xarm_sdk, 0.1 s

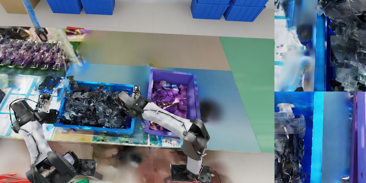R 308 6 159, 59 -2 -81, -2 -100 1, 44. L 237 442 164, 64 -1 -77, -1 -100 0, 37. Camera -101 -8 934, 55 1 -84, 5 -100 2
right.set_servo_cartesian([308.1, 5.7, 159.4, 179.2, -36.2, -0.8])
right.set_gripper_position(409)
left.set_servo_cartesian([236.7, 441.7, 163.8, 180.0, -39.5, -0.8])
left.set_gripper_position(340)

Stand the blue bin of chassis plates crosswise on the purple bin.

right.set_servo_cartesian([312.1, 15.0, 164.0, 179.8, -37.5, -2.0])
right.set_gripper_position(403)
left.set_servo_cartesian([239.1, 441.1, 165.2, 179.6, -41.8, -1.6])
left.set_gripper_position(335)
